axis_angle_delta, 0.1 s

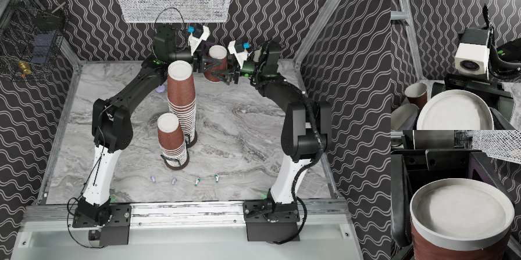R 492 -120 248, 29 95 -10, 96 -29 -2, 76. L 496 -117 296, 4 -100 -4, -100 -4 2, 65. Camera -46 -25 830, 43 -1 -90, -2 -100 0

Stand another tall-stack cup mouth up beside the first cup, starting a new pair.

right gripper: 9.0
left position: 0.0 0.0 0.0; gripper: 6.3
